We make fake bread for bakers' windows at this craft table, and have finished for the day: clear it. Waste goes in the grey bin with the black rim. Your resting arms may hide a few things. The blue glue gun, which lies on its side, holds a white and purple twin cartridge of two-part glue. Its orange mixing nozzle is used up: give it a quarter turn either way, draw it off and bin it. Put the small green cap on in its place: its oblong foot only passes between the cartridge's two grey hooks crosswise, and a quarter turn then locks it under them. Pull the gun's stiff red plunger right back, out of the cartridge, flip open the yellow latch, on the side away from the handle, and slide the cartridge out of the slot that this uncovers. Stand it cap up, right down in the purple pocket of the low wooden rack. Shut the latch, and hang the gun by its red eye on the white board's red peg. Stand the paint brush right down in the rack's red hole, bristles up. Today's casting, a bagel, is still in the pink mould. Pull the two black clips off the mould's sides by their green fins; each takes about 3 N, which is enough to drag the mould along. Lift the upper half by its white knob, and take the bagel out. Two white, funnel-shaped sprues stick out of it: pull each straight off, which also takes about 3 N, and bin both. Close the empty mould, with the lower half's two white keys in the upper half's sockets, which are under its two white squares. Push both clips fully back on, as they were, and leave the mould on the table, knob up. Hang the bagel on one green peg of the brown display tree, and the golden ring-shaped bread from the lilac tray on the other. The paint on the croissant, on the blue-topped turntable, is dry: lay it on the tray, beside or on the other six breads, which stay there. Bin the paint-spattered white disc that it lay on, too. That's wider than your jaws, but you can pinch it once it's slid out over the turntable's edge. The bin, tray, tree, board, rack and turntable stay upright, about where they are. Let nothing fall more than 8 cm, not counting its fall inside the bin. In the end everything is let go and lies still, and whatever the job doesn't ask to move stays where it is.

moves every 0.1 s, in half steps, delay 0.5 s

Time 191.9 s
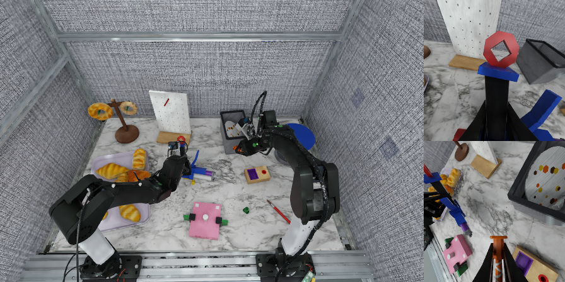C552 R525684383443577529575534556014 L467690379513541590598482494026

R517440627537546480490
R510430632542542483490
R503422632546538488490
R497420624547532493490
R491450606542526496490
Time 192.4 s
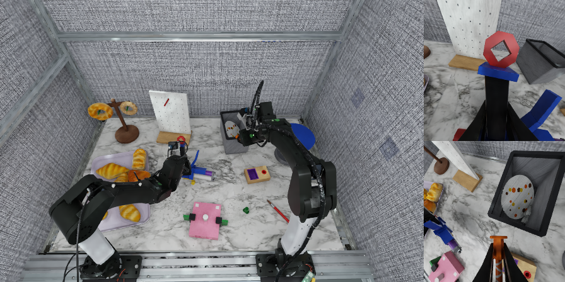C552 R527679396460580545588519544014 L467690379513541590598482494026

R487484590534520499490
R488490571530516500490
R491502552523512501490
R495506534520510500490
R497490530521510502490
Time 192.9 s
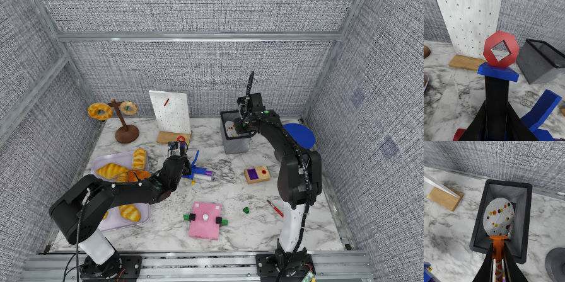C552 R527678414477577559595505531014 L467690379513541590598482494026

R494474532522510503490
R491454539525508504490
R491448539525508504490
R493450538525508504520
R493452538525508504520
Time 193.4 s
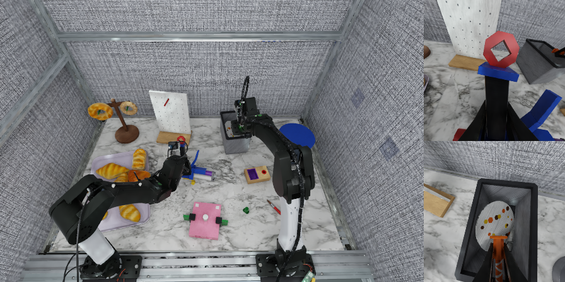C552 R527689416480579558596504529014 L467690379513541590598482494026

R492454536522508503517
R493460528520506503500
R495466521515504504500
R499472516511502502500
R504474489496498498500
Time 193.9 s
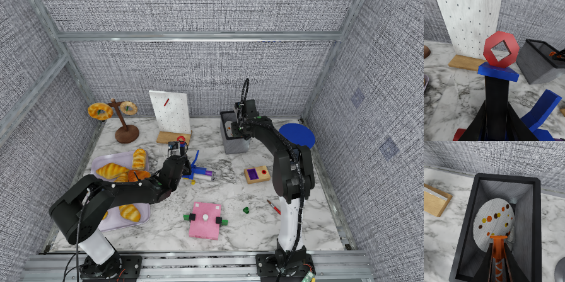C552 R527688417480577561596503527032 L467690379513541590598482494026

R509474466481496494500
R507450450482490489509
R504434438485482486509
R504462415480478483505
R504482395476474481500
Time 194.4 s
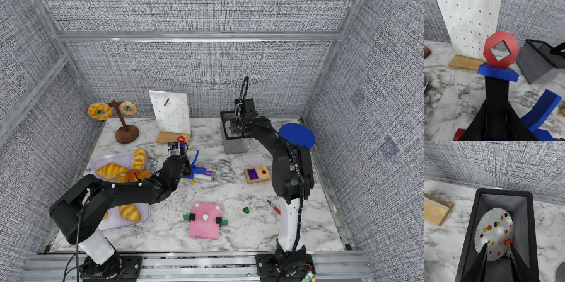C552 R526685421481572566597502525033 L467690379513541590598482494026

R503502390473474480500
R506526384469474478500
R508544380465474479500
R509548384465474479500
R509544381466474478500
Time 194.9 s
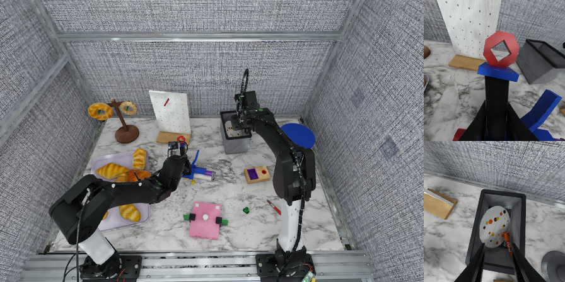C552 R526675414483577561595498530042 L467690379513541590598482494026

R509538381467474479500
R510536386470474480500
R511538384469474481500
R513542383467474479500
R514542385467476479500
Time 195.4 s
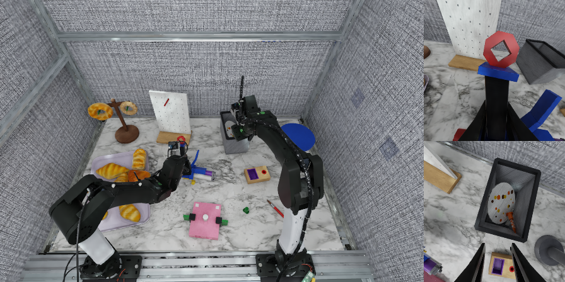C552 R527680398485587547590493542042 L467690379513541590598482494026

R515544382467474479500
R515546379466474478500
R516544384467476479500
R516544384467474479500
R518546380466474481500
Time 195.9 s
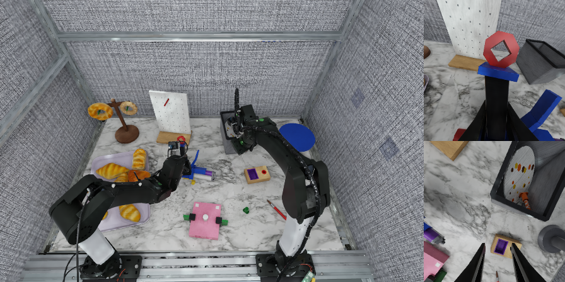C552 R527685382488593533583491555042 L467690379513541590598482494026

R520544383466476481500
R521546380465476479500
R521546380465474479500
R522548379465474479500
R525546379465474479500
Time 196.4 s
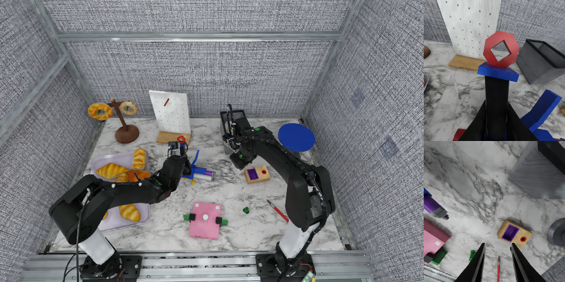C552 R527692366494598520575491566042 L467690379513541590598482494026

R527542388466476478500
R527536395467480479500
R528530407471482481500
R529522419474486485500
R530518426475486486500
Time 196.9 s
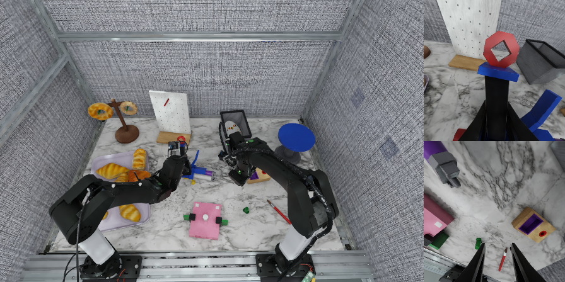C552 R526700351501600507565494576042 L467690379513541590598482494026

R529516431476488485500
R530516430476488485500
R530516433476490485500
R531514435478490487500
R530514436478490487500
